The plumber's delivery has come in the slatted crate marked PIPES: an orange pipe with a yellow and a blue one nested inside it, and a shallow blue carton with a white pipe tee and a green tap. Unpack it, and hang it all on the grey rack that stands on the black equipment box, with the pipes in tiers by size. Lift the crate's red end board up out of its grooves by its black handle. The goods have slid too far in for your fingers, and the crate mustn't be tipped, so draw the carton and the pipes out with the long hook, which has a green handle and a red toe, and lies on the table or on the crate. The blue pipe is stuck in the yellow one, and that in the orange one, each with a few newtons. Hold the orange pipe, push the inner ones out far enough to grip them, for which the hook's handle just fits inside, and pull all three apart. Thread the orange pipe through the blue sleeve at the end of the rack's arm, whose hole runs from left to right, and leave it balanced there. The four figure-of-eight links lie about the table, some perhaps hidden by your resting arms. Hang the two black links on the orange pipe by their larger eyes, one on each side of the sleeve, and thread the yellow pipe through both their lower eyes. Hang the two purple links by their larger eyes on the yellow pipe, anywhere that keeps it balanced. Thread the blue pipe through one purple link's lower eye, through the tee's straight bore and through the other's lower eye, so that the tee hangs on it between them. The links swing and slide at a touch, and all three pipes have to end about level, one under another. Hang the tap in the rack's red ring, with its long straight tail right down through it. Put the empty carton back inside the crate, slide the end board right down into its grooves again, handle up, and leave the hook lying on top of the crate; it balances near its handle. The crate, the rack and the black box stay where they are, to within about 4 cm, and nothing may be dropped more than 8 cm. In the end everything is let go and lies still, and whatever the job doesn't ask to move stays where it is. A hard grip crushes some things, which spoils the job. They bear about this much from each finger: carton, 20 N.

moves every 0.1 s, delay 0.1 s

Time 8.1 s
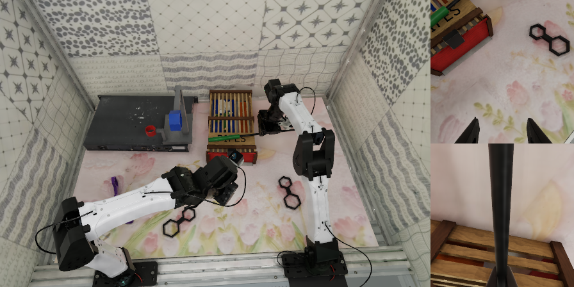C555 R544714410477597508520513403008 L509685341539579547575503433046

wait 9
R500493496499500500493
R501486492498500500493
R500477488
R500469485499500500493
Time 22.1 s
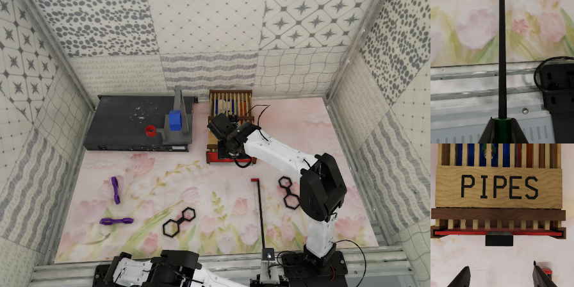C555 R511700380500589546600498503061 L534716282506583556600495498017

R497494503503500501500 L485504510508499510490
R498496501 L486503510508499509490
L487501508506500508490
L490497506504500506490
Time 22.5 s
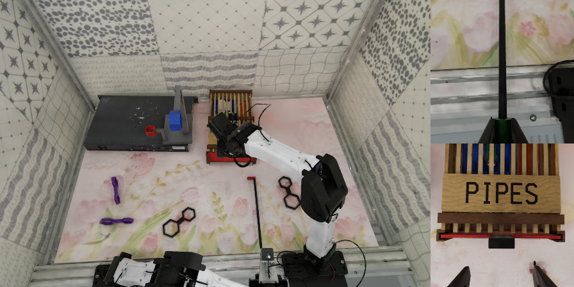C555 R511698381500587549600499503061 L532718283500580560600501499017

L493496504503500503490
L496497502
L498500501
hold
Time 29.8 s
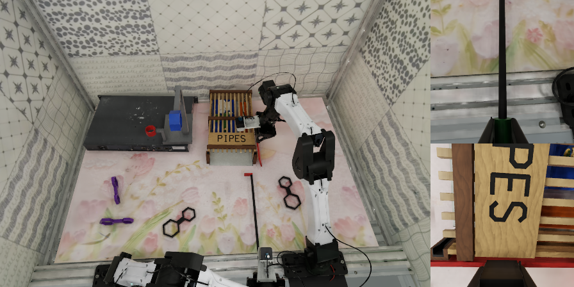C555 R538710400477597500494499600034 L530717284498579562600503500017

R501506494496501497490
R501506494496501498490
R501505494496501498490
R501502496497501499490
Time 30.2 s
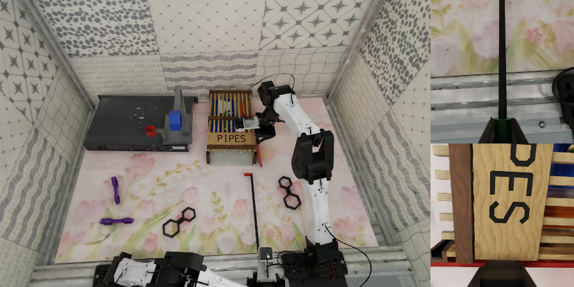C555 R538712399479598498494501600034 L530717284498579562600503500017

R501500497
R500498499
R499496501
R499497501
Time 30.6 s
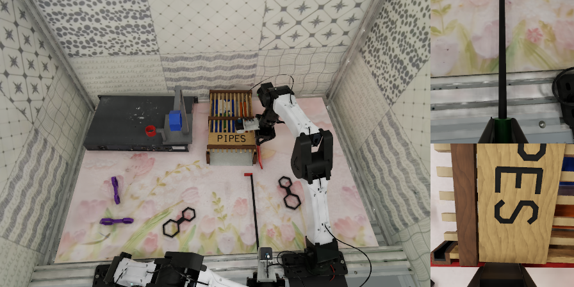C555 R538713398480598496495503600034 L530717284498579562600503500017

R499497501
hold
hold
R500499501500499500525
R500499501501499500525
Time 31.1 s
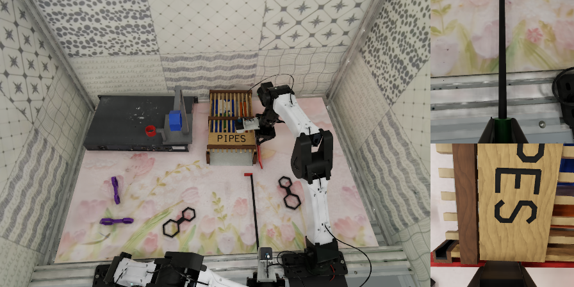C555 R538712398480598496495503600035 L530717284498579562600503500017

R500499501500499500523
R500502499
hold
R500502499
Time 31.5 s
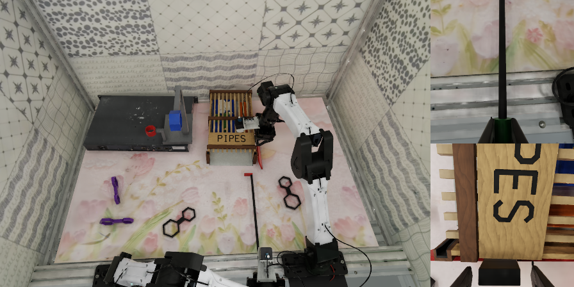C555 R538711398480598497495503600058 L530717284498579562600503500017

R500502500
R500502499
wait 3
R502492496498500500500
R504483492497500501500
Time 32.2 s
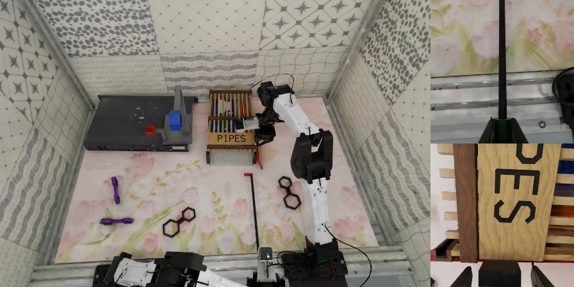C555 R538712398480598496495503600058 L530717284498579562600503500017

R502468499501501507500
R501458506506503513500
R506467496510508527500
R516477484512513539500
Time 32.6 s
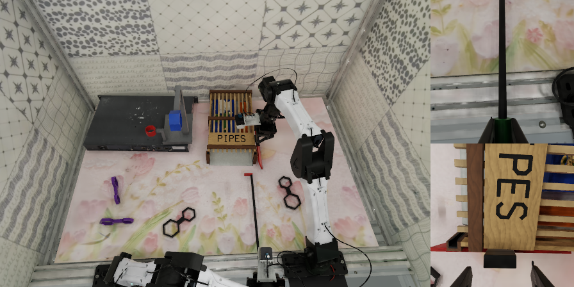C555 R538706398475597497494502600058 L530717284498579562600503500017

R528486464512518543510
R529484467517520544510
R521489472518518538506
R515494476516515533500
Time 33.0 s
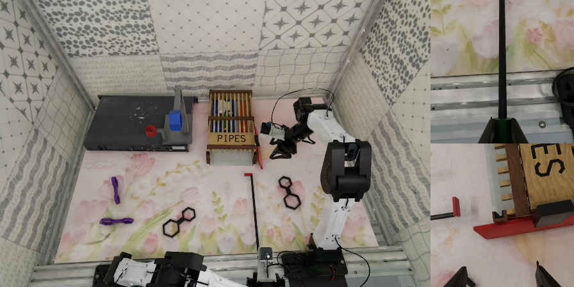C555 R551708380444583503515507599067 L530717284498579562600503500017

R505490493515509523500
R499484505514504515500
R496479513513501509500
R497481509510501506500
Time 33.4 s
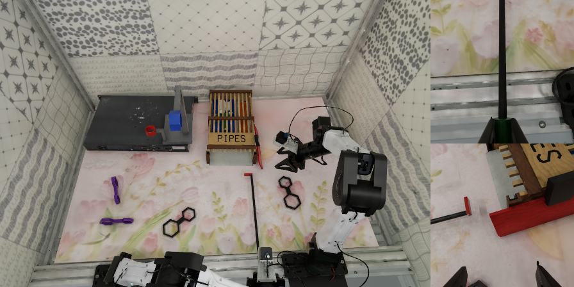C555 R554710375429569514524506597067 L530717284498579562600503500017

R498483505507501504500
R499484504506501504500
R499487502505501503500
R500493501502501502500
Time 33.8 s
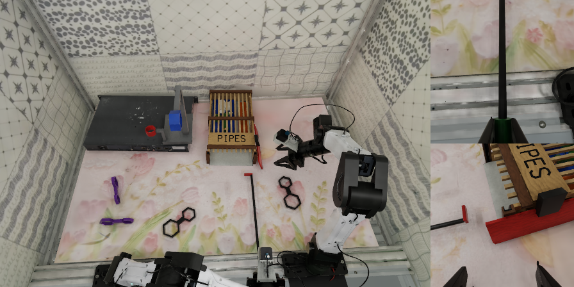C555 R553707377427566518524500597067 L530717284498579562600503500017

hold
R501502499
R501502499
R501502499
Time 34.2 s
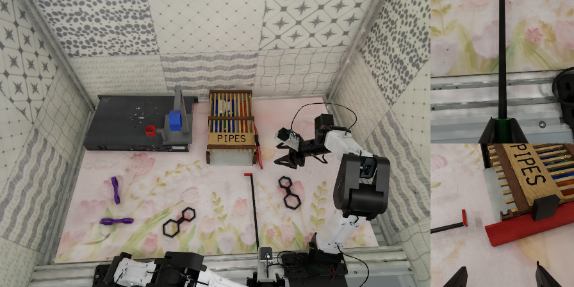C555 R553705377426565519524499597067 L530717284498579562600503500017

R501502499
R500502499
R500502499
R500502499
R500502499
hold
R500502499
R500502499
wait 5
L503501508500502500490
L506501516501503499490
L508502528502504499490
L511498537502503497490
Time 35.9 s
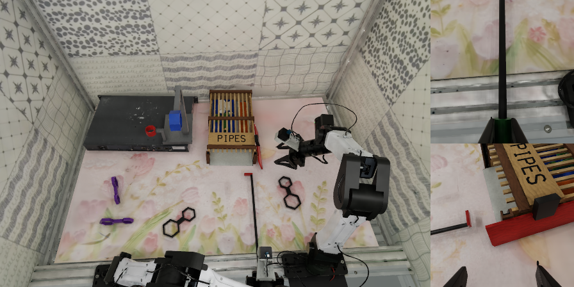C555 R553706377426565519525500597067 L530720286496579562600506498017

L512492542503503495490
L514486544504504493490
L514480543505504493490
L515478543505504493490
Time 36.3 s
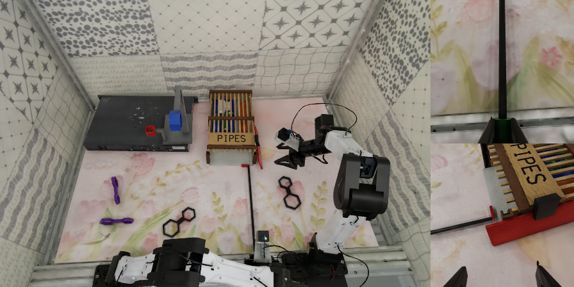C555 R553706377426565519525500597067 L528723301494578563600510498017

L516478545506504493490
L516478548506504493490
L515479535506503493490
L516479535505503493490
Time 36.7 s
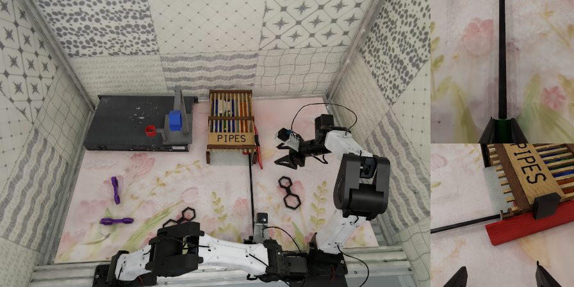C555 R553706377426565519525500597067 L529722314494577564600510498017

L515480538505504493490
L514480534505504493490
L513480540505502493490
L515479544504502493490
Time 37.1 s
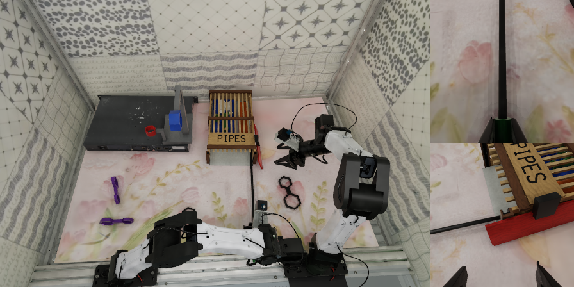C555 R553706377426565519525500597067 L530722322495576564599511496017

L515479541504502493490
L515479544504502493490
L516479545504502492490
L517479541503502491490
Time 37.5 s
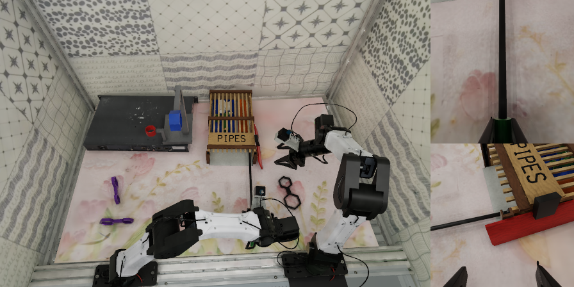C555 R553706377426565519525500597067 L529722336493576565599513495017

L518479544503502491490
L519480546503502491490
L520479551504501490490
L519480565505499489490
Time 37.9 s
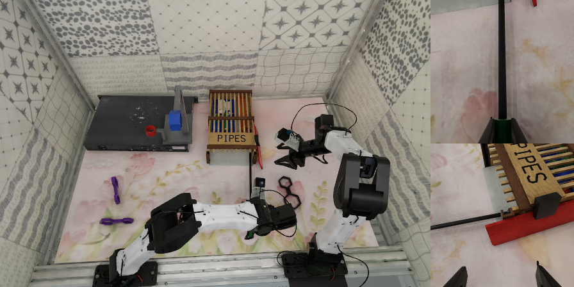C555 R553706377426565519525500597067 L529722340493578563599514492017

L519480577507498489490
L519480572509498489490
L518483571511497490490
L517483573512496490490
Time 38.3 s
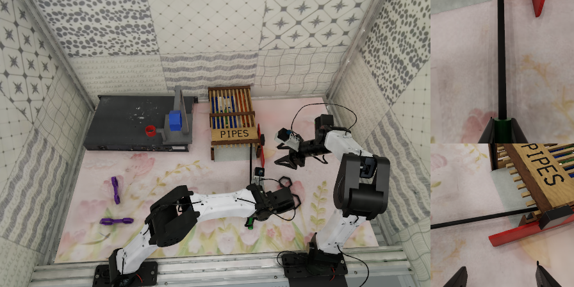C555 R553706377426565519525500597067 L529721348494582558598514490017

L518482575512495489490
L518481574514495488490
L516478574516495487490
L515474574519494486490
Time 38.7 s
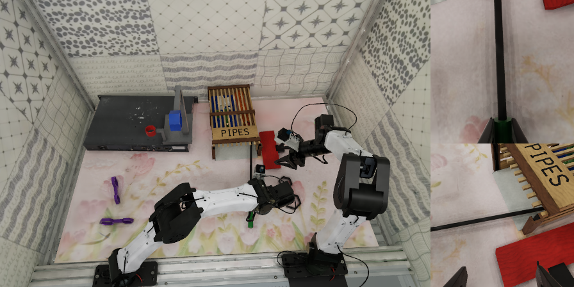C555 R553706377426565519525500597067 L529725349492585551598516487017

L516471574521494485490
L517470574522493485490
L517470574522493485490
L517470574522493485490
L517469574522493485490
L517469574522493485490
L518469574522493485490
L518469574522493484490
L518469574522493484490
L518469574522493484490
L500500500500500500490
hold
L500499503
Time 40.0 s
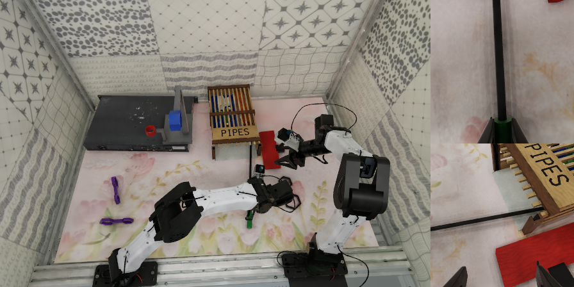C555 R553706377426565519525500597067 L528725349491586550597518486017

L502499505
L505499505502499497490
L505498505502499497490
L505498506502499497490
L505498505502500497490
L505498505502500497490
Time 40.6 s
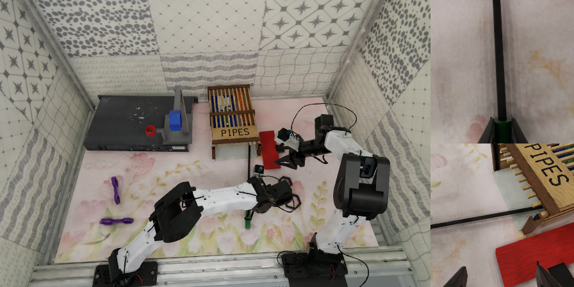C555 R553706377426565519525500597067 L528725349490586549597519486017

L505499504
L504498504
L503498498501499497490
L501498492501498497490
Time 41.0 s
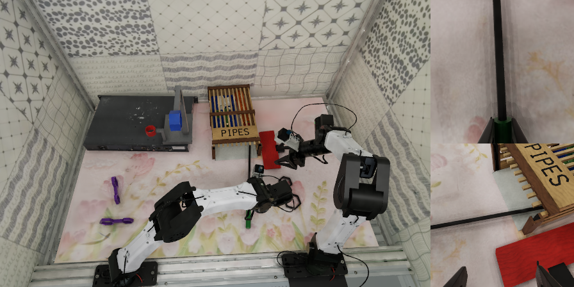C555 R553706377426565519525500597067 L528725349491586550597518486017

L497498482
L495495475
L494492476
L495489474
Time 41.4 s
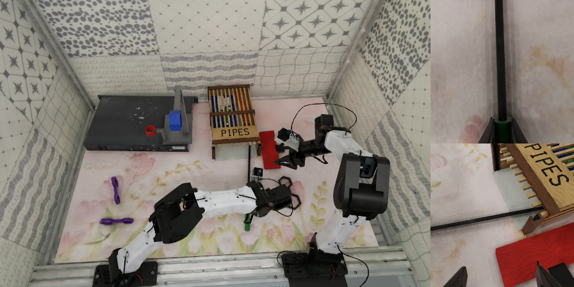C555 R553706377426565519525500597067 L527728346491585551598518488017

L495488477
L495488478499500499490
L496487480
L497487483
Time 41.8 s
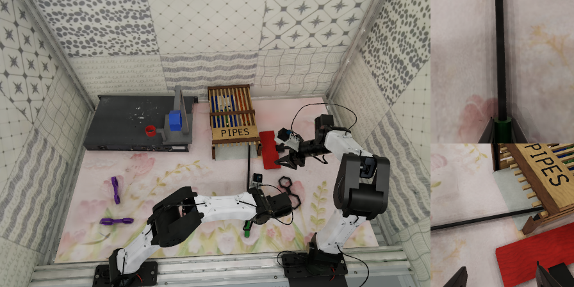C555 R553706377426565519525500597067 L527728341491585551598517488017

L497487485
L496487485
L495487483
L495487482
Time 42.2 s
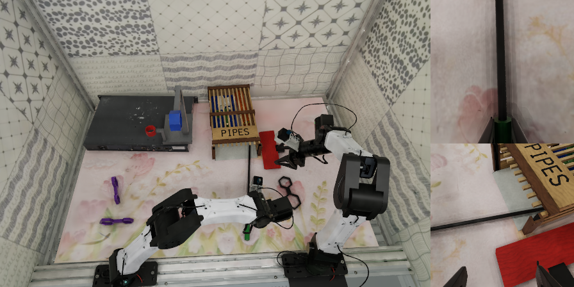C555 R553706377426565519525500597067 L526728339491585551598517488017

L496487485
L496487488
L496487491
L496487492
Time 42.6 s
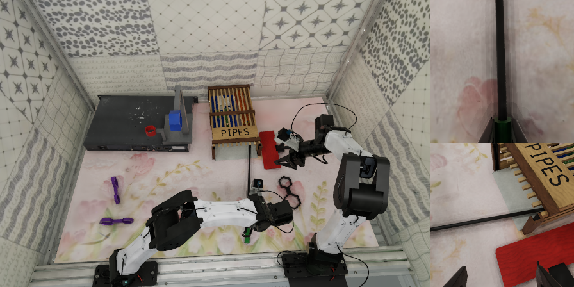C555 R553706377426565519525500597067 L526728337492585551598517488017

L496487492
L496487492
L497488492
L498492494
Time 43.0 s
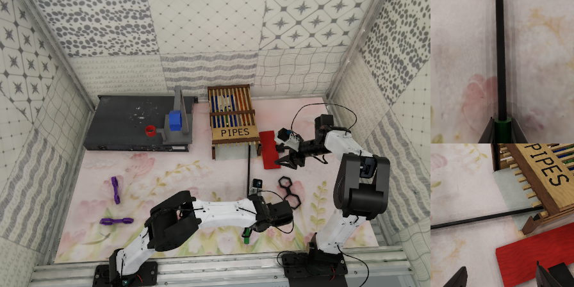C555 R553706377426565519525500597067 L526725336492585551598516488017

L499498497
L498503499
L499504499
L500504500
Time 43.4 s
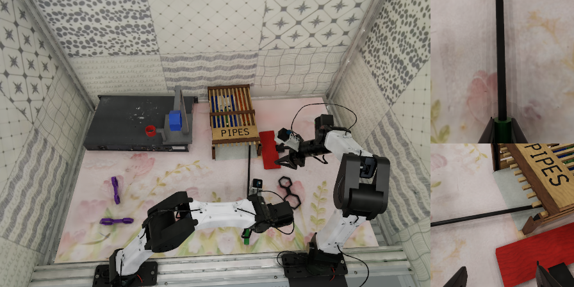C555 R553706377426565519525500597067 L525724335492586551598516488017

L501503500
L501502500
L501502501
L501502501
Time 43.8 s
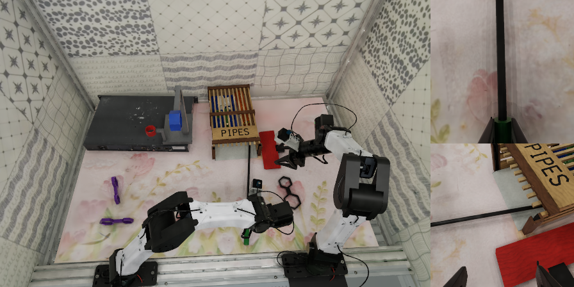C555 R553706377426565519525500597067 L526724335492586551598516488017

L501502501
L501502501
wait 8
R503501503500502499500 L499500489499499500490
R505503505499504498500 L497498478499496499490
R506506512496516491500 L496495464498495498490
R507508518493527484500 L496492452498494497490
R503503524495540480496 L493489445498494496490
R499492531500547478500 L490485444498493494490
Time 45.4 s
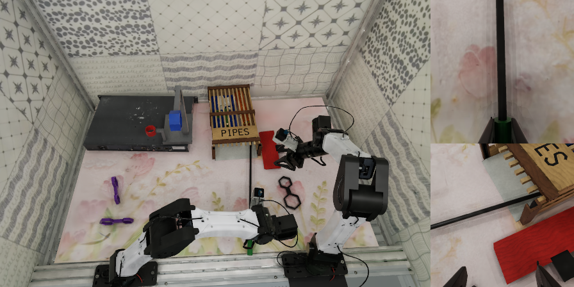C555 R553711378438575524541505591066 L528724322494587549599513490017

R498485535508553484481 L484481444498492493490
R500482537514557491483 L479477443498492492490
R500484534520557500480 L466476450498493492490
R498480532524555506489 L455479456499494494490
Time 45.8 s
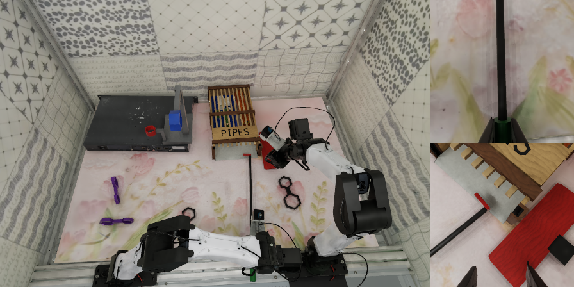C555 R546713381466582545575494566043 L526722303499588548600506492017

R496480529527550511493 L441483470499495497490
R494478527529546515500 L437485479500496498490
R495479523528539514500 L441488486500497500490
R496479521526533513500 L449489489
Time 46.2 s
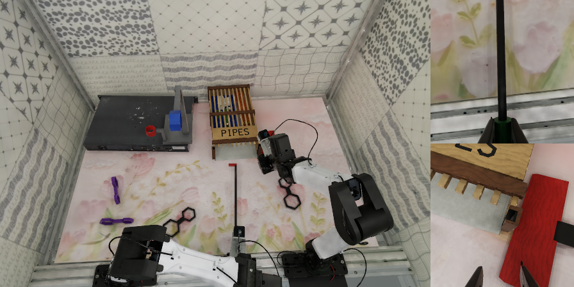C555 R541717382483573566594493532037 L508719293499588548600505494017

R500477522521524510500 L467492493
R504478520516517508500 L478495498
R506478517513512505500 L487496501
R504480514511508504500 L489496501
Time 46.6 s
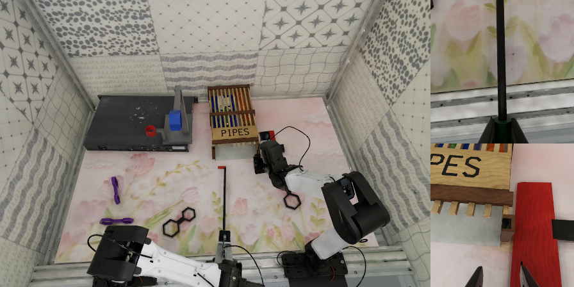C555 R540716385490565575599497516037 L502718291500588548600503495017

R503483511509506502500 L489496501
R502484510508504502500 L489496501
R501487508507503501500 L490496501
R500490506505502501500 L492496501
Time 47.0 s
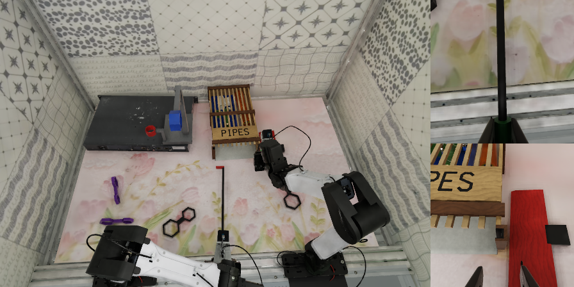C555 R541714387492562578599497512037 L501717291499588548600503496017

R499493504504501501500 L495498500
R499496501 L497500500
R499498500
hold
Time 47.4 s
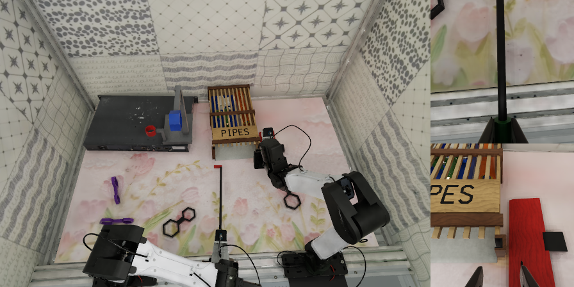C555 R541711388493558581599498510037 L500716291498588548600504496017

hold
hold
R498505507501500500495
R498509515502500501495
R498511516
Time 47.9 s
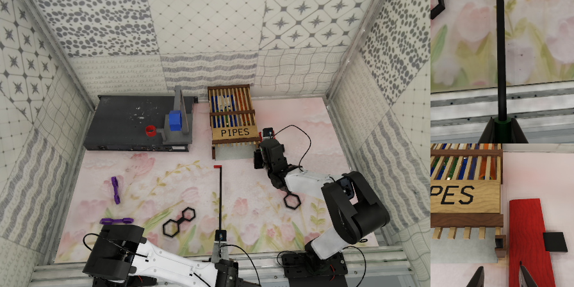C555 R540712389493557581599498510033 L500716291498588548600504496017

R499513516
R498507516501500500500
R499506517
R499505517
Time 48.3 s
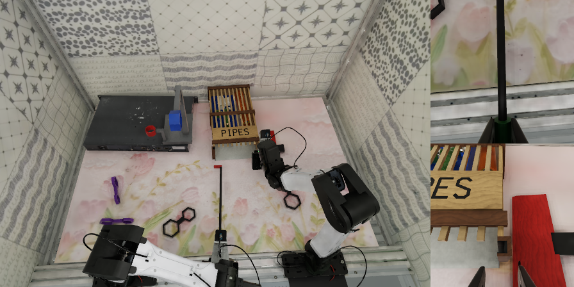C555 R540717391493559581599498510033 L500716291498588548600504496017

R501504516
R501503515501500500500
R501503515
R501503515
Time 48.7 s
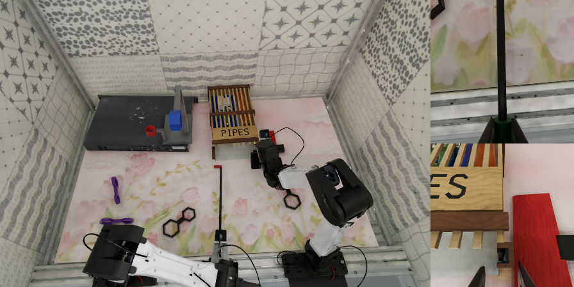C555 R540720393494559581600498509033 L500716291498588548600504496017

R501503514
R501501512
R500499510
R499498509
